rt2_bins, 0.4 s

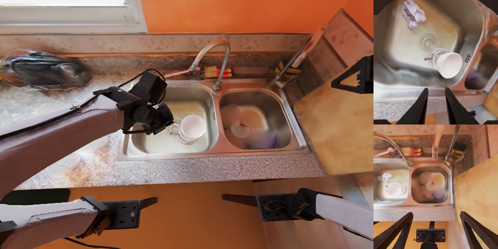R 273 -353 515, 50 0 -87, 0 -100 0, 92. L 295 113 280, 25 -30 -92, 37 -85 38, 34. Camera 62 56 748, 44 -4 -90, -4 -100 2

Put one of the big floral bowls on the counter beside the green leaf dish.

0 128 128 128 128 128 128 0 130 111 111 120 133 134 161
